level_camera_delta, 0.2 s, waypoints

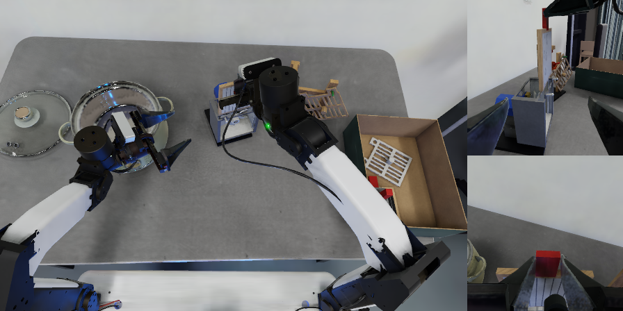R 58 524 436, -30 41 86, 94 -1 33, 24. L -93 620 359, 86 3 51, 51 -1 -86, 83. Camera 852, 5 90 43, 100 -6 0

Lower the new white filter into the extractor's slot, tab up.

R500508501500501500476 L500500500500500500501
